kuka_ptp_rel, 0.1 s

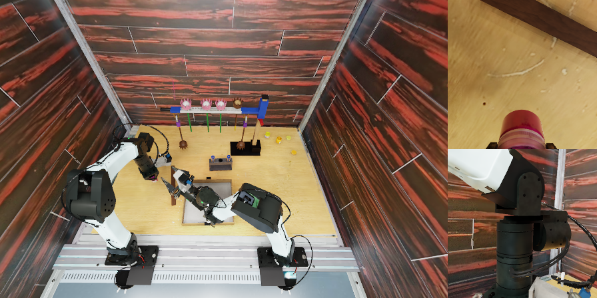R joints 64 116 53 83 8 -7, 251 159 244, 53 78 32, 82 -58 6, 55. L joints -3 101 77 -65 1 52, 326 283 94, 2 -2 -100, -82 -57 -1, 31. Camera -112 -47 859, 63 -2 -78, 0 -100 2

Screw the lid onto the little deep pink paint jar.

R: PTP_REL {A1 0.04, A2 0.16, A3 0.06, A4 0.25, A5 0.04, A6 0.03}
R: GRIP(56.0)
L: PTP_REL {A1 0.01, A2 0.31, A3 -1.52, A4 1.87, A5 -0.05, A6 0.24}
L: GRIP(0.0)
